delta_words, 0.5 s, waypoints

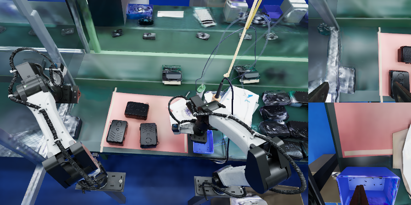R 189 808 342, -7 100 -2, 13 3 99, 0. L -351 624 459, 4 80 60, 100 -1 -5, 94. Camera 891, 1 83 56, 100 -1 0

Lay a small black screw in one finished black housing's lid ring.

R right 40 down 9 near 14 tipaway 1 ccw 1 tipright 4 L right 0
